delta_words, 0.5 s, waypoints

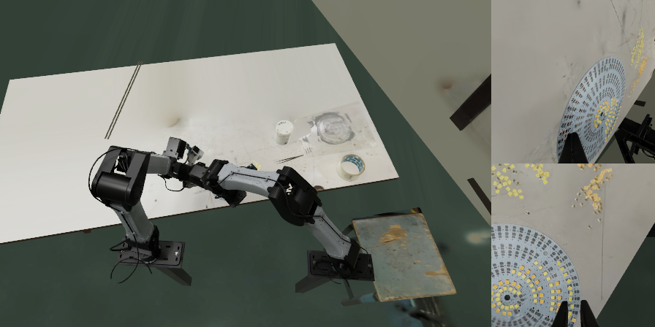R -13 976 406, 29 93 24, 65 -1 -76, 13. L -114 987 465, 71 70 7, 70 -72 1, 0. Camera 1000, 1 88 48, 100 -2 0

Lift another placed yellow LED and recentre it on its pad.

R left 3 down 8 away 2 tipaway 0 close 1 L right 0 tipaway 0 open 1
